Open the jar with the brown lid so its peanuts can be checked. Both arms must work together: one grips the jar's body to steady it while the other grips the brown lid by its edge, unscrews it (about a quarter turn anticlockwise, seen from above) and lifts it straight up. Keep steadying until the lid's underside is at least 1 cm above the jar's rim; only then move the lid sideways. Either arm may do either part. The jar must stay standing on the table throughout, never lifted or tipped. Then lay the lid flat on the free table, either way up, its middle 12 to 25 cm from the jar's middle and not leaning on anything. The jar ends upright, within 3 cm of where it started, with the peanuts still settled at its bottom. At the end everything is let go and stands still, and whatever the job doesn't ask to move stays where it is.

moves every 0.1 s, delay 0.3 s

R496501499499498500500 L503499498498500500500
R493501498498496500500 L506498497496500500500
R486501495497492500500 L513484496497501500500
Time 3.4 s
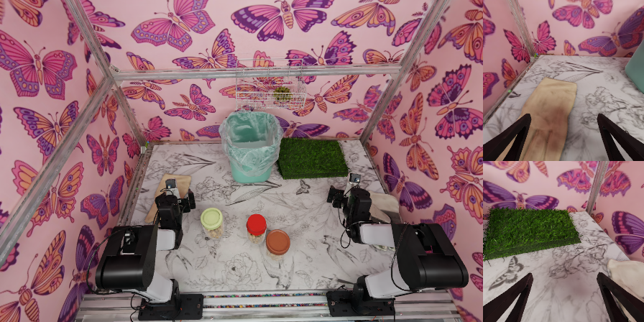C551 R602699375520541589598497479095 L433701374484537591599504516094

R480498493496489499500 L519468498499502500500
R480497494497489499500 L515467501
R478497492497488499500 L516466501501501500500
R477499490496487499500 L517472497
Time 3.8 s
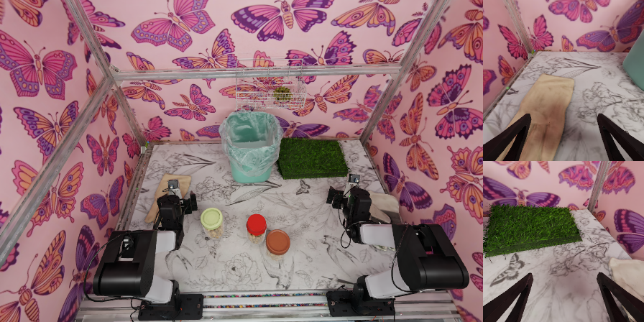C551 R600700374518544588598497482095 L436700372486541590599505514094

R474498487495485498500 L521467495499501501500
R473497487495484498500 L523460496502501500500
R474498485495484498500 L521459495502500500500
R474500484495484498500 L521462493502500500500
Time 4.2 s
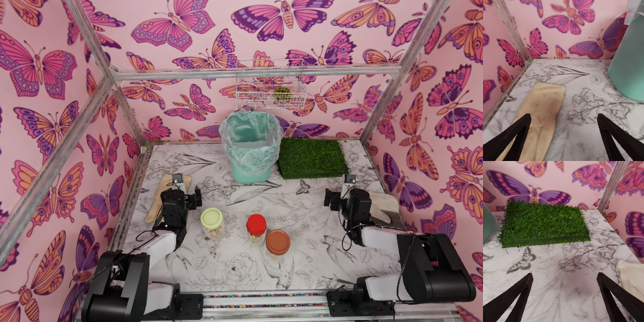C551 R595698372508546589600496493095 L443690372489539591599505510094

R480501487496488498500 L513473495
R480501487495488498500 L513473493501499500500
R480501485495487498500 L516471491502499500500
R477498484496485498500 L522462490503499500500
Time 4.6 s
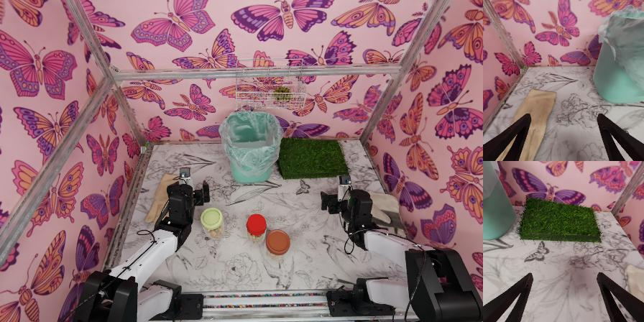C551 R588696368497548588600495506095 L452678370494536593600504505094

R482497488497488499500 L516466493504499499500
R481498487497488499500 L514468491504498499500
R480499485496487499500 L515471488503498500500
R477495484497485499500 L523466485504499500500
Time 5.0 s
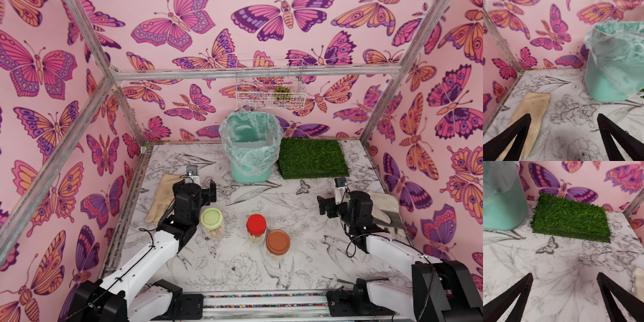C551 R583696365488551585598493517095 L460671367497535594600505501094

R482495488498488499500 L516468490504499499500
R482496487497488499500 L513470488505498498500
R481495486497487498500 L515473484504497499500
R478491485498485498500 L524469480505499498500
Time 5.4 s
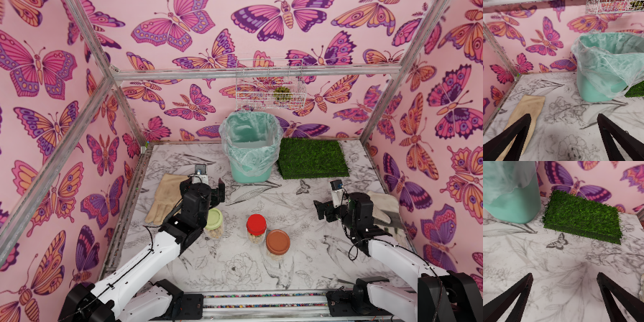C551 R579695360480554582596493528095 L469664364500533594600505498094

R482490490499488499500 L516471486504498498500
R482488490499488499500 L512474486505497498500
R481488489499487499500 L514477482504497498500
R478486486500485499500 L524476476505499498500
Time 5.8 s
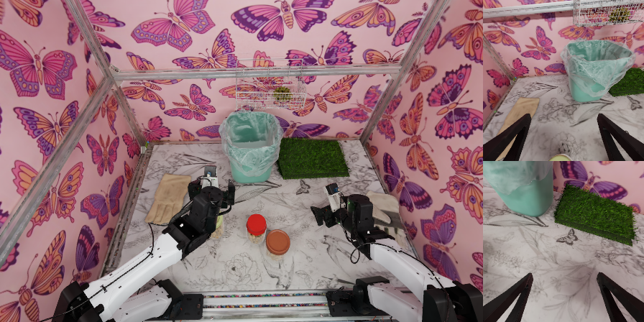C551 R574696356472557577592493538095 L478658358504531595600505494094

R483486490500488500500 L516477483504498497500
R482487489500488500500 L513481484504497497500
R481487488499487500500 L515486482503497498500
R479486485499485499500 L525488475504499499500
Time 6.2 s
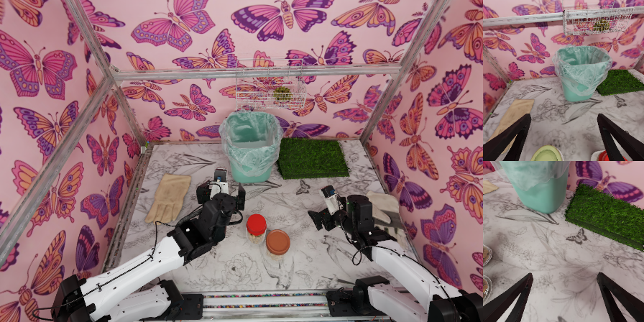C551 R570695352465559572587493548095 L486653352508528596599504491094

R483486489500488500500 L517488482503498499500
R483488488500488500500 L514491483503497498500
R482489486499487500500 L514493481504497497500
R480487483499485499500 L523495474504499497500
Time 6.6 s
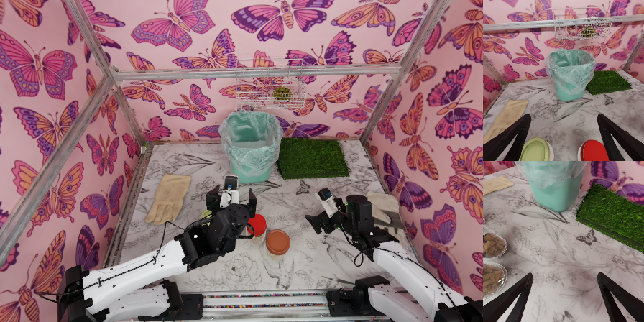C551 R566693348458561567582494557095 L495651344512526596599504487094

R484486488500488500500 L517495481503499497500
R484486487500487500500 L514497482503498497500
R483488485500487500500 L514499480504498496500
R480486482499485500500 L521503474504499496500
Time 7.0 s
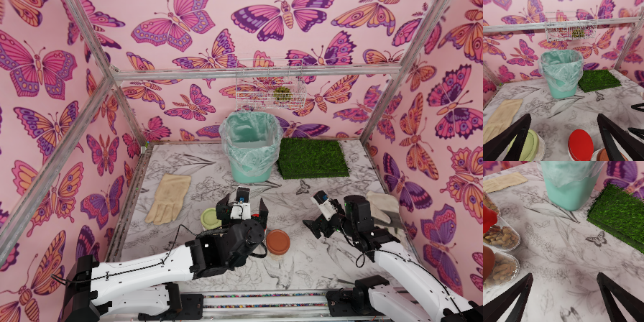C551 R562693344452563560575495566095 L503652337515524596599504484094

R484487486500488500500 L516502481503499496500
R485487486500488500500 L513506483503498496500
R484488484499487500500 L512509481503498494500
R481487481499485500500 L517515476503499495500
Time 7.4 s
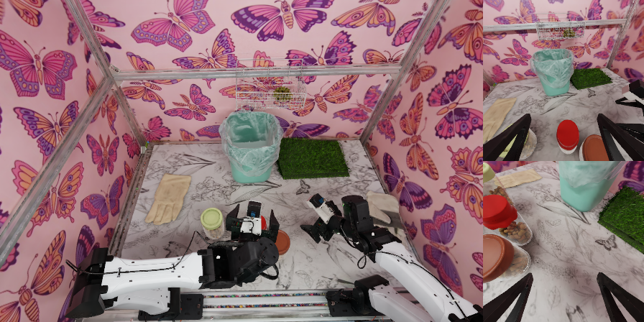C551 R558691340446565554567495574095 L510655329519522596598504480094

R484486486500488501500 L513514481503500496500
R485487485500488500500 L509518484503499496500
R485488483499487500500 L508521483503499495500
R482487480499485500500 L512527479503500495500
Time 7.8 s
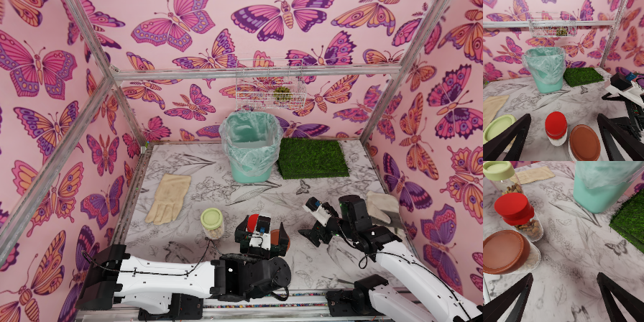C551 R554690335442567546559496581095 L516659321523520595597501477094

R486488485500488501500 L509521484502500496500
R487489485499488501500 L505522487502499495500
R487490484499488501500 L505523487502499494500
R484488481499486501500 L506532483503500495500
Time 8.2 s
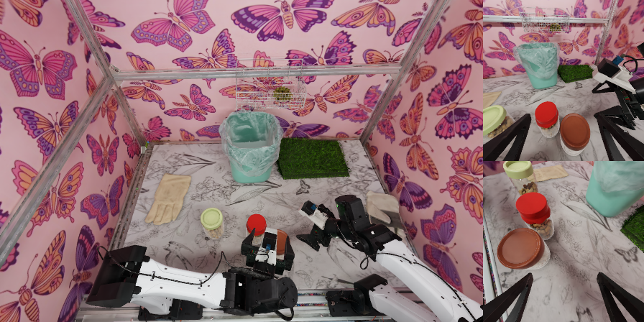C551 R550689331438568539550496587095 L521667315526518595596500473094

R487489485499489501500 L504524487503500496500
R488490485499490500500 L502524490503500496500
R488491485498489500500 L502524491503500494500
R487491484498489500500 L502528490503500496500
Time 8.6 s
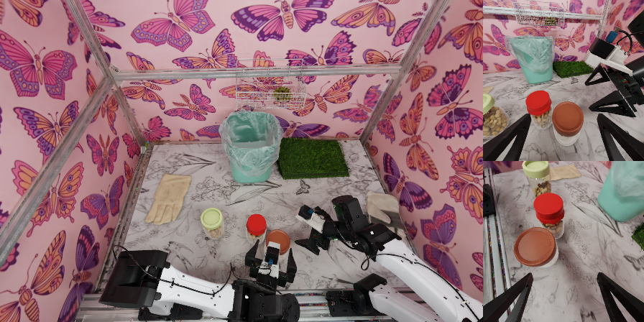C551 R547688327435569531541497591095 L523677309529517594595499470094

R488491484498488501500 L501533489503501498500
R488491483499489501500 L501529490503501497500
R490492486499490501500 L499522493503500497500
R491492487499491501500 L498518495503500497500
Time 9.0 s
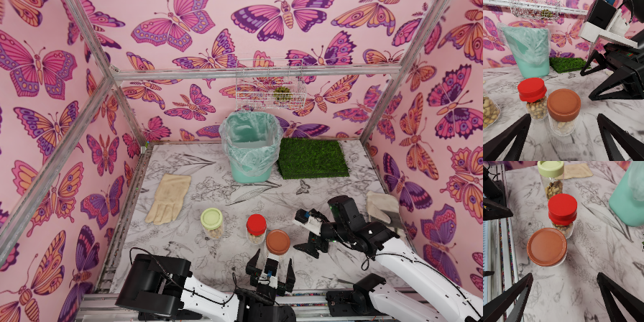C551 R544688323434571524533498594095 L524688306532516593595497468094

R493492488499492501500 L498514497502500497500
R493492489499492501500 L497514497
R493491490499493502500 L497510498
R494491492499494502500 L497508498503499501500
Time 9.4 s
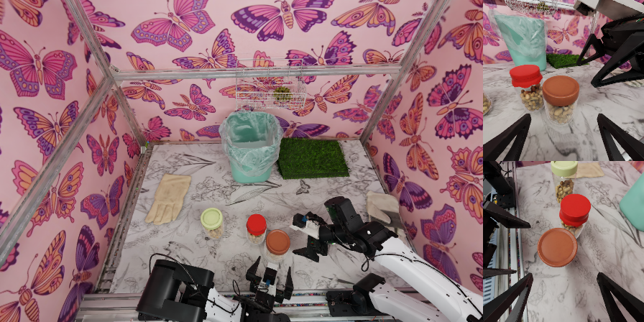C551 R543688320433571519526499597095 L525697303535514593594496465094

R495492493499495502500 L496508499503499502500
R495492493500495502500 L495510500503499503500
R495492493500495502500 L495509500503499503500
R495492493500495502500 L496507500503499503500
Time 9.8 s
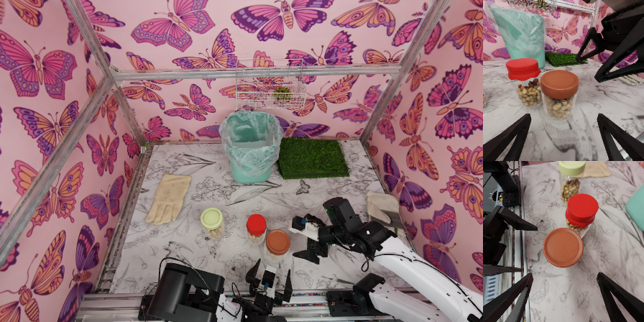C551 R542688318432572515522500598095 L525700302537513592593494464094

R496492494500495502500 L495507500503499504500
R496492494500496502500 L495508500503499505500
R496492494500496502500 L494506500503499505500
R496492495500496502500 L495505500503499504500
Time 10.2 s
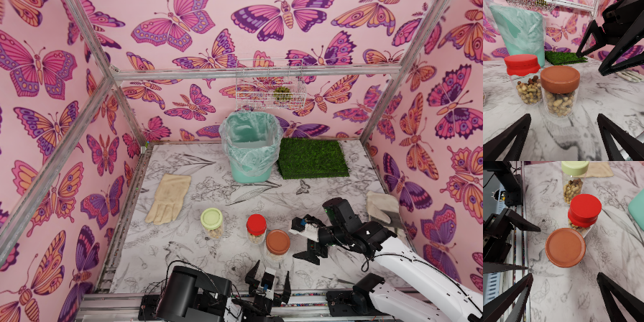C551 R542688317432572514520500598095 L524703302537513592593496463094

R496492495500497502500 L495503501502499503500
R496492496500497502500 L496502501502498503500
R496492496499497502500 L496502501502498503500
R497492496499497502500 L496502501502498503500
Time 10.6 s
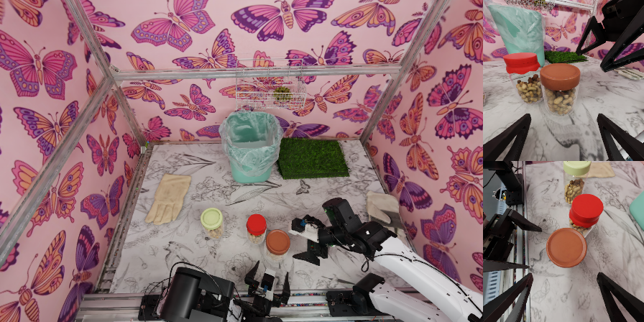C551 R541688316432572514519500598095 L524704302537513592593497463094

R497492496499497502500 L496501501502498503500
R497492496500497502500 L496501501502498503500
R497492497 L497501501502498502500
R497492497 L497500501502498502500
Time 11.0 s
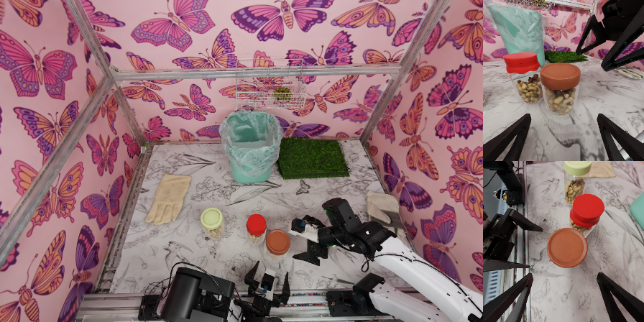C551 R541688316432572513519500598095 L524704302537513592593498463094

R497492497 L497500501502498502500
R497492497 L497500501502498502500
R497492497 L497500501
R497492498 L497500501
R497494499 L497500501
R498496499 L497500501
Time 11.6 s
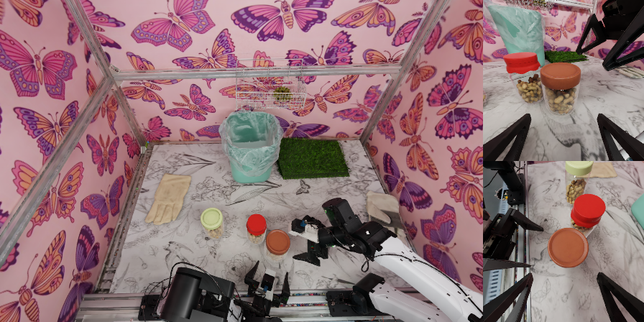C551 R541688316432572512518500598095 L524705302537513592593498463094

R499498499 L497501501
R499499499 L498501500
R499499499
hold
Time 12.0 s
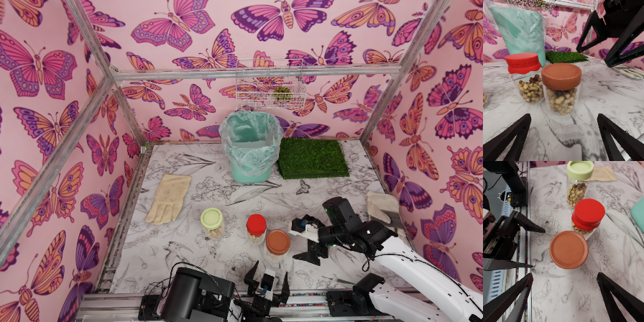C551 R541687316431571512517500599095 L523704302536512592593499463094

hold
hold
hold
hold
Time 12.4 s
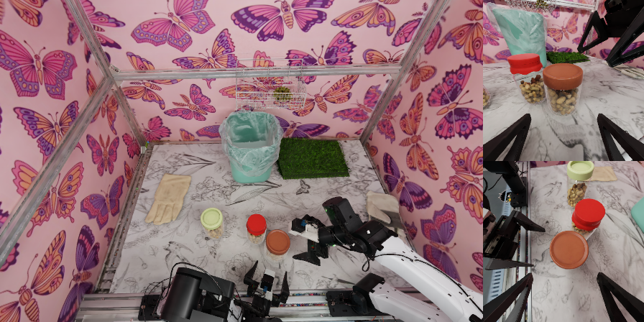C551 R541687316431571512517500599095 L523704302536512593593500464094

hold
hold
hold
hold
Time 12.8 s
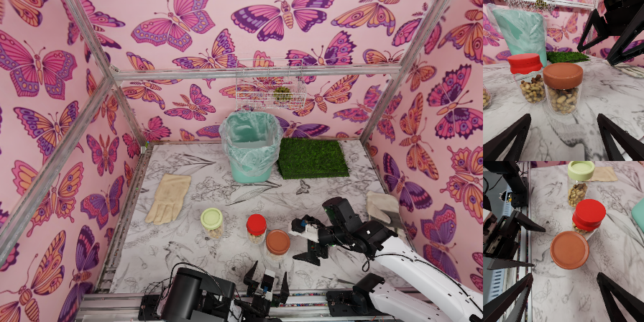C551 R541687315430571511516500599095 L523705302535512593593501464094

hold
L501501503
L502502506
L505504514499498500500
L508505520498497500500
L511505527497495499500
L514505529497495499500
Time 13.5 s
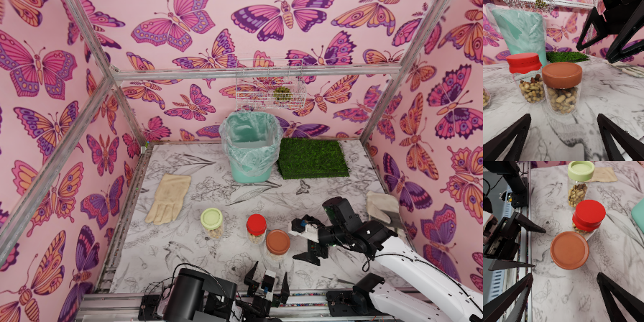C551 R541686315430571511516500599095 L523705302535512593593502464094

L513505528498495499500
L512505526499495500500
L510503523499496500500
L509502520499497500500
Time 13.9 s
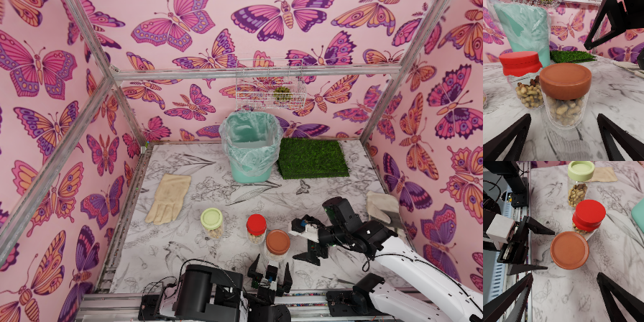C551 R541686315430571511516500599095 L525707310528513595596501472094

L507500517499497499500
L505501515
L504501511499499500500
L503502509
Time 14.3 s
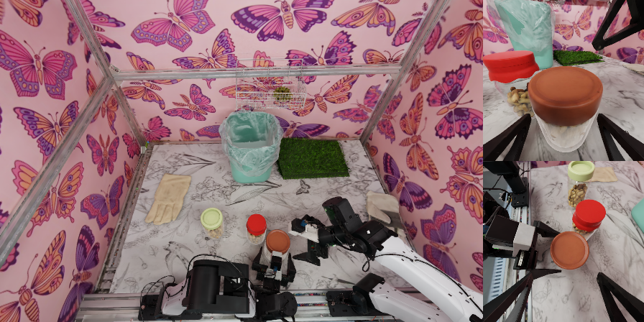C551 R541686315430571511516500599095 L528708317522513597598501478094

L503501506
L502502505
L501501504499501500460
L502501504499501500460
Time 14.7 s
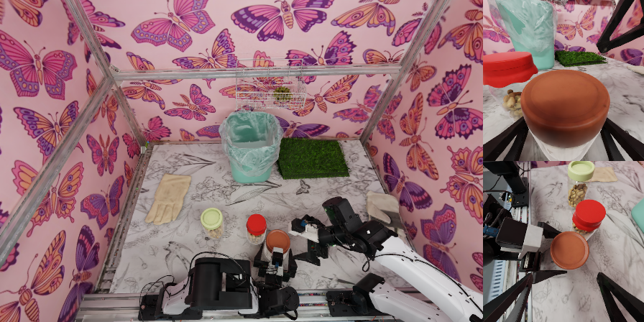C551 R541686315430571511516500599095 L529708320519513597598500480094

L501501504500501500460
L501501504500501500460
L501501504499500500460
L500502503
